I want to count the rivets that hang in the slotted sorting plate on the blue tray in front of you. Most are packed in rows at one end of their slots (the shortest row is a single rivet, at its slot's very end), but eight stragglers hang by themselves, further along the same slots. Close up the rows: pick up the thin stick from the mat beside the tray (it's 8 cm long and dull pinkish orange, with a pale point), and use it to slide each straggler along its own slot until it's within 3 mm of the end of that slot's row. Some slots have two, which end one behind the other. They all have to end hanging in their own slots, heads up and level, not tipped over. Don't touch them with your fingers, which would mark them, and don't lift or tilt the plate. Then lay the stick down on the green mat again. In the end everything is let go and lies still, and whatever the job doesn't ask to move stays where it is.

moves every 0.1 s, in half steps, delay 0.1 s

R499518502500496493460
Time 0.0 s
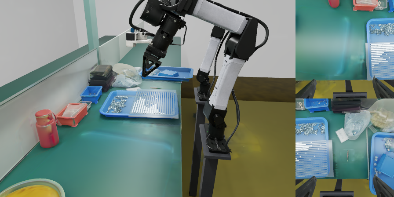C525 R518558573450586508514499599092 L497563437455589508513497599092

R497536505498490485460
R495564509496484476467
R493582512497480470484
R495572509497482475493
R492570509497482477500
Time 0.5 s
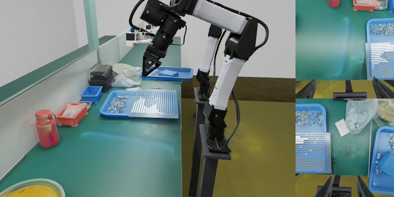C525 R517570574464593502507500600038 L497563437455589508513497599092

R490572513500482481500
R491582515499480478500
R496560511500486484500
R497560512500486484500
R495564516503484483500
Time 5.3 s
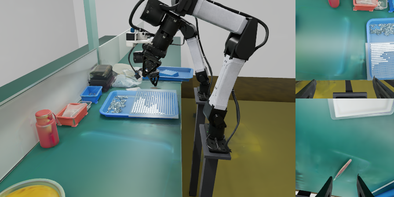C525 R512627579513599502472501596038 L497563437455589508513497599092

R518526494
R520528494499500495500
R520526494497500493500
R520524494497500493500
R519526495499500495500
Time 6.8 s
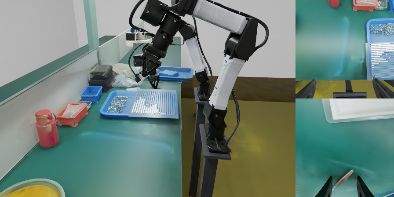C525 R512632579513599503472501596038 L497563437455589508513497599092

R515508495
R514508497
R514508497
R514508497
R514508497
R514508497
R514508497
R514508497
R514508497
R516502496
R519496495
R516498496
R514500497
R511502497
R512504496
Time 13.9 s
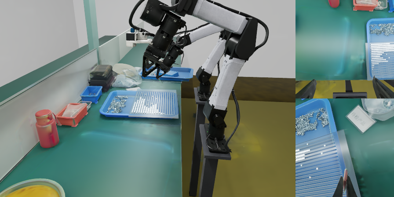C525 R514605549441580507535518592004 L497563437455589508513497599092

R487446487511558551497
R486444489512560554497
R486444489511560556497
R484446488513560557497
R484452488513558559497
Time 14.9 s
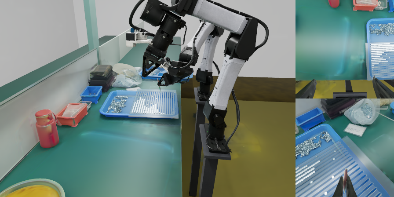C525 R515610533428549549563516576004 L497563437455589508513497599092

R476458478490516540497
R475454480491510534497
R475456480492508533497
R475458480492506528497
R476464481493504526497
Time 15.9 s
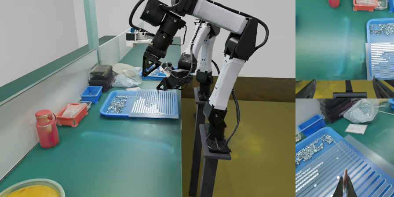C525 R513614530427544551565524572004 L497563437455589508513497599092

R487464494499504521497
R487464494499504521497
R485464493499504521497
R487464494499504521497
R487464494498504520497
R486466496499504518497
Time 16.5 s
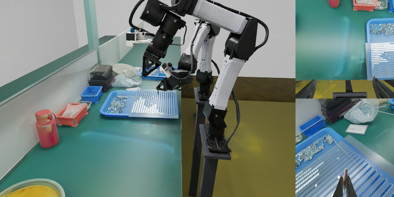C525 R513613530426542552565526572004 L497563437455589508513497599092

R489474496497502512497
R491480495498500508497
R496488495
R498492496
R499496497
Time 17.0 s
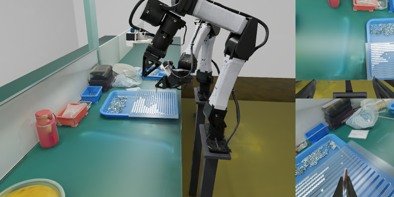C525 R511610530424537553564531571004 L497563437455589508513497599092

hold
hold
hold
hold
R499506495502498497497
R499510490503498495497
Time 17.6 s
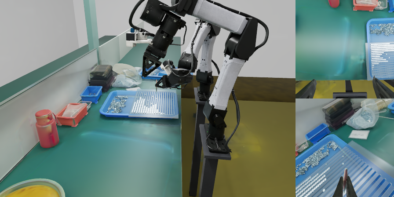C525 R511609529424537553564531571004 L497563437455589508513497599092

R498514487504496493497
R500520488507496492497
R502526489508496491497
R501524491507498492497
R500518496504500493497
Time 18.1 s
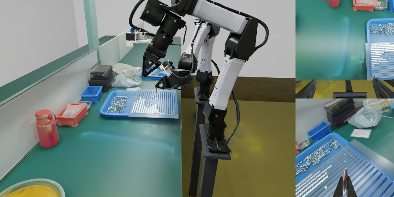C525 R511610527423537552562529572004 L497563437455589508513497599092

R501516498503500495497
R502514501
R503516502503500495497
R503516502503500495497
R502514501
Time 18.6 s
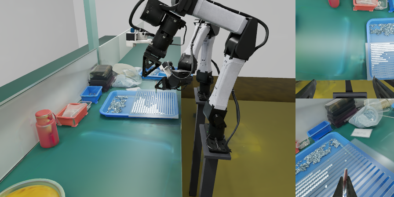C525 R511610527423537552562528573004 L497563437455589508513497599092

R502510501
R502506501
R502504501
hold
hold
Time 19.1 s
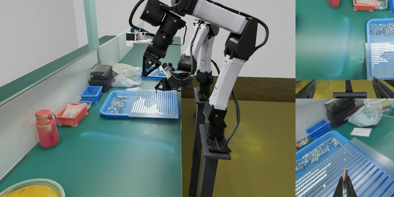C525 R511611527423538552563527573004 L497563437455589508513497599092

hold
R501506503501500498497
R499508502504500498497
R499512502
R499512502505500496497
R499510502
R497508501504500498497
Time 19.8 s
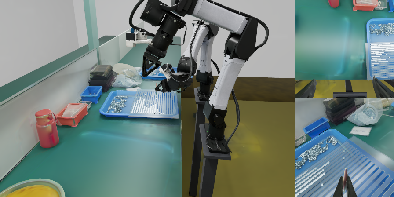C525 R511613527424538552563525573004 L497563437455589508513497599092

R497506501
R498504499
hold
hold
hold
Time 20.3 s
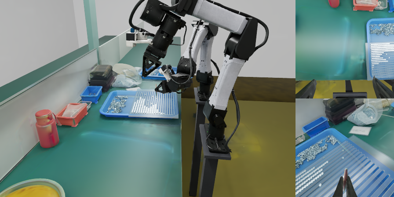C525 R511615527424538553563523574004 L497563437455589508513497599092

hold
R498498496
R497498493
R497498486500498500497
R495498481499496502497
R497498475
R498496473499494502497
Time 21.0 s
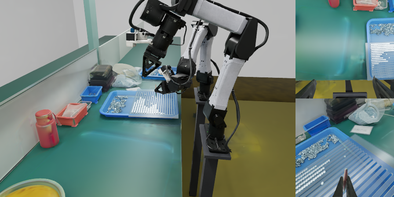C525 R510615525424539552563522575004 L497563437455589508513497599092

R496496472498494503497
R498496473499494502497
R496496472499494502497
R494496471498494503497
R495498474
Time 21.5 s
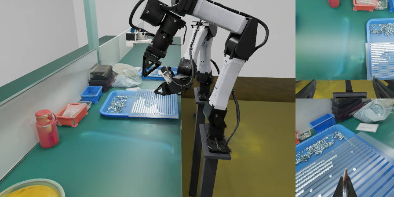C525 R510615519422539549559523577004 L497563437455589508513497599092

R496498472499494502497
R496496472499494502497
R496496472499494502497
R494496471
R496496472499496502497
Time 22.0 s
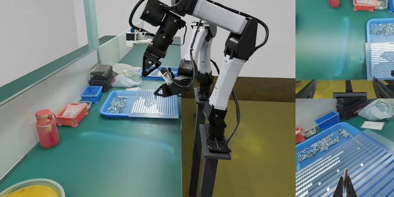C525 R509615514420539546557523579004 L497563437455589508513497599092

R496496479
R497496482496496502497
R499498483
R498498480
R497498477498496503497
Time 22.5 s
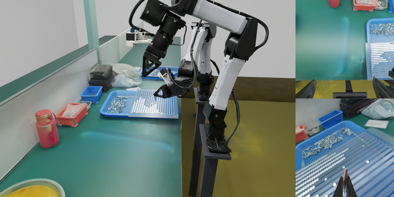C525 R509615511419539544555523580004 L497563437455589508513497599092

R498498480
R499496486
R498494492
R498494496
R498496496
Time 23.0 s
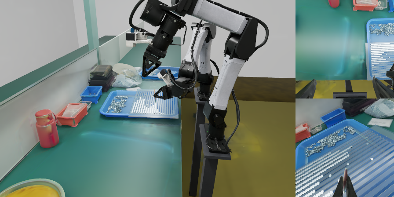C525 R509615508418539543554524581004 L497563437455589508513497599092

R498496496
R498496496
R499496497
R499496497
R498496499
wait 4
R499498506
R497498512500504500497
R497498517
R499496518
R501494522
R502490524499504502497
R502482527495506504497
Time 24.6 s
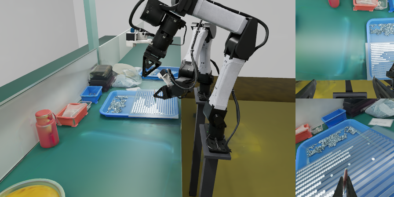C525 R508615508418538542553524581004 L497563437455589508513497599092

R502476532492506505497
R504472533492506505497
R505474531492504505497
R505482526496504502497
R505488526
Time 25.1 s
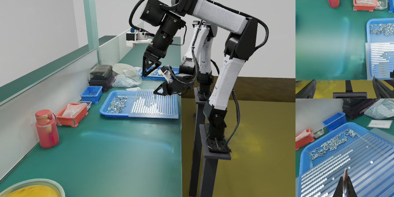C525 R508611509417538542553530579004 L497563437455589508513497599092

R492492525499508502497
R483492525499510502497
R484492523499510502497
R481494516499508502497
R481496512500508500497
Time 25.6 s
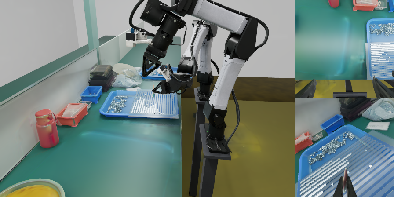C525 R507610512418537544556532577004 L497563437455589508513497599092

R479500511501508498497
R485506510502506497497
R491512511505504496497
R497516510506504494497
R497514510506502494497
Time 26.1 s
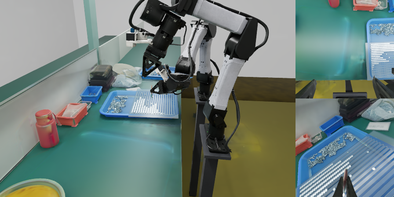C525 R504610512420537546558532575004 L497563437455589508513497599092

R495508509
R497504510
R498504511
R498504511
R498504511
R498504508
R499504506
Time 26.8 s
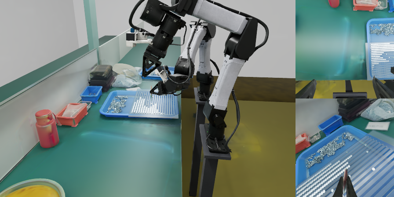C525 R504611512420537547559530575004 L497563437455589508513497599092

R501504503
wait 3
R502504501
R503508502501500498497
R503512502502500497497
R503514502505500496497
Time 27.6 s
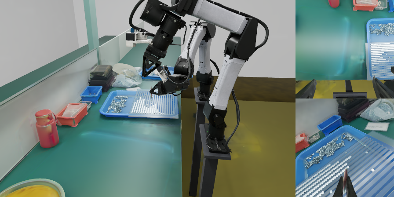C525 R504612513421538548559529575004 L497563437455589508513497599092

R502514501
R501512498
R501508498
R501504498
hold
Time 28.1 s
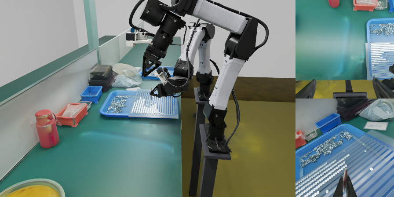C525 R504614513421538549560525576004 L497563437455589508513497599092

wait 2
R500502496
R501502491500498500497
R500500484
R499498478497496501497
R497496470496496502497
R497496466496494502497
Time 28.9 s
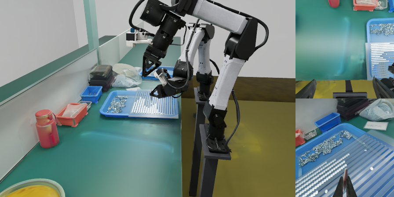C525 R504615512422538549560524577004 L497563437455589508513497599092

R497496463493494503497
R498496464493494503497
R497496463493494503497
R497496463493494503497
R500496469493494503497
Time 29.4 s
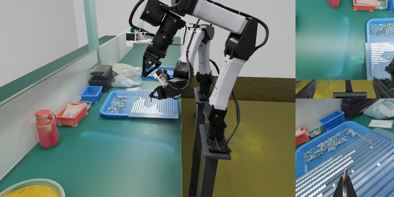C525 R503615508420538547557524578004 L497563437455589508513497599092

R499496471493494503497
R500496469495494504497
R499498471496496502497
R499498471496496502497
R499496471496496502497
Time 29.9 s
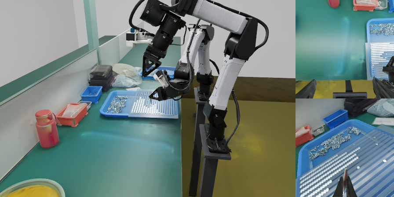C525 R503615504419538545556526579004 L497563437455589508513497599092

R500496477496496502497
R500494481
R501494487
R501496487
R501496487
R501496487
R500496488
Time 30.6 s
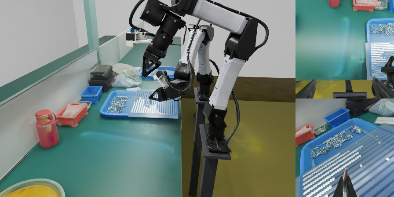C525 R503615502418538544555526580004 L497563437455589508513497599092

R501496491
R501496491
R499498495
R500500500
hold
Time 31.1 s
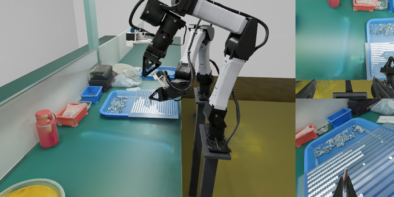C525 R503615501418538542554528580004 L497563437455589508513497599092

R500502504
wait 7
R500502507
R497502512500504500497
R500500516
R500498519
R502496520
R503494523
R503484523497504501497
R504474521495504504497
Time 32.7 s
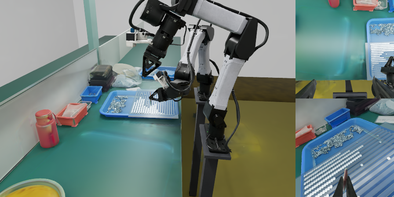C525 R503616503418538543555527579004 L497563437455589508513497599092

R503466518492504505497
R503466518492502505497
R503472518495502504497
R505480519
R498484522499504502497
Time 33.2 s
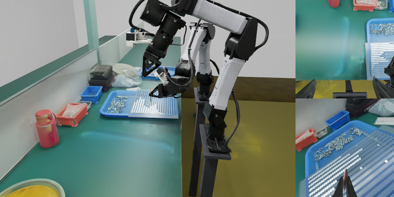C525 R503611504418538542555532578004 L497563437455589508513497599092

R492484525499508502497
R485486528499510502497
R483484527498510503497
R483484520496508502497
R485486517498508503497
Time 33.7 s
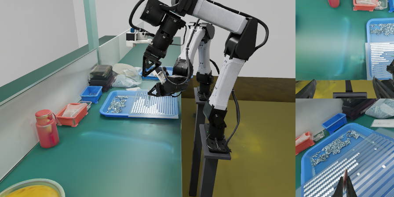C525 R501611508420538546558532575004 L497563437455589508513497599092

R485488514499506502497
R488488509
R490494505
R491500499500502500497
R491502499
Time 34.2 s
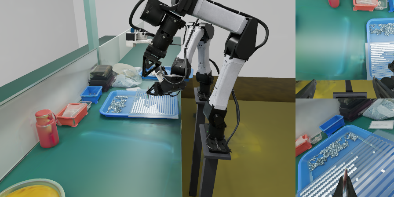C525 R499611510421538548560532573004 L497563437455589508513497599092

R493506500504502498497
R493504500
R493500500
R495496501
R495496501
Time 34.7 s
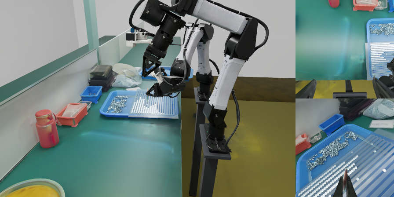C525 R499613509421538549560531573004 L497563437455589508513497599092

R495496501
R496498502
hold
hold
hold
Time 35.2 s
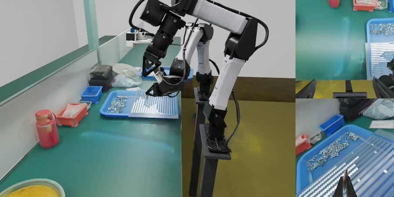C525 R498612509422538549561531573004 L497563437455589508513497599092

hold
R500500500
R500504500
R500506500503500499497
R500510500
R500510500504500498497
R500508500
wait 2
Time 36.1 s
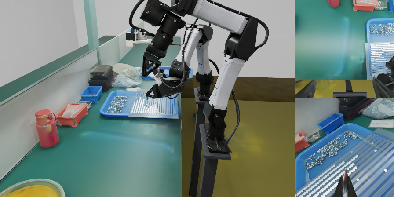C525 R498614509422538550561529574004 L497563437455589508513497599092

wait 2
R500500496
R501500491500498500497
R500500484
R500500477499496502497
R499502471499494502497
